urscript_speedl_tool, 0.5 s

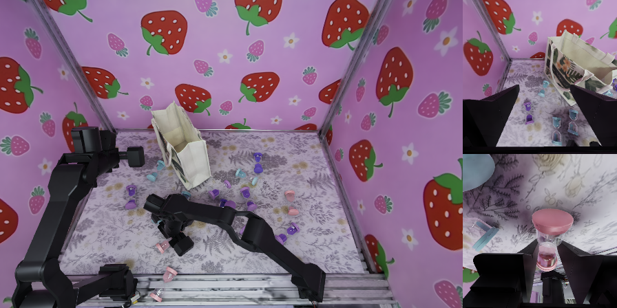R -229 848 272, -28 95 -16, 68 8 -73, 25. L -358 562 465, -3 60 80, 100 0 3, 86. Camera 872, 0 78 63, 100 0 0

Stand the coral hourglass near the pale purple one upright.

speedl(in_tool([0.018, 0.036, -0.133, 0.14, 0.02, -0.14]), a=5) # right
rq_move(255) # right
speedl(in_tool([0.000, 0.000, 0.000, 0.00, 0.00, 0.00]), a=5) # left
rq_move(0) # left
